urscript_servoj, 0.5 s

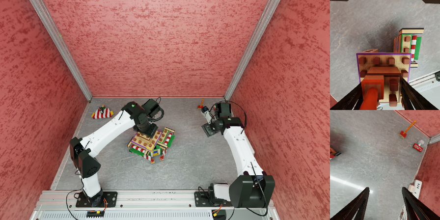R joints -1 76 70 -54 -1 -30, 327 -304 194, 50 1 -87, 44 -87 24, 69. L joints -44 106 109 -81 -5 -18, 285 46 203, 21 -9 -97, -44 -90 -1, 63. Camera -122 -36 893, 63 -1 -77, -1 -100 1
servoj([-0.0178, 1.3250, 1.2281, -0.9484, -0.0216, -0.5278]) # right
rq_move(66) # right
servoj([-0.7743, 1.8559, 1.9023, -1.4103, -0.0806, -0.3082]) # left
rq_move(81) # left

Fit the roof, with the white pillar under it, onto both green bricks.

servoj([-0.0179, 1.3270, 1.2300, -0.9487, -0.0215, -0.5287]) # right
rq_move(64) # right
servoj([-0.7845, 1.8629, 1.9132, -1.3903, -0.0781, -0.3113]) # left
rq_move(117) # left
